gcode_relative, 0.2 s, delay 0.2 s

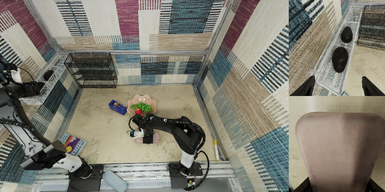R 191 -82 44, -3 -3 -100, 100 -1 -3, 68. L 307 517 467, 78 38 -51, 32 -93 -19, 77. Camera -123 -60 895, 64 0 -77, -2 -100 -1

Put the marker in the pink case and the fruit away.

T1 G91 G1 X-0.4 Y0.0 Z0.0 A0.0 B0.0 C0.0 S61.3
T2 G91 G1 X0.0 Y0.0 Z0.0 A0.0 B0.0 C0.0 S78.7
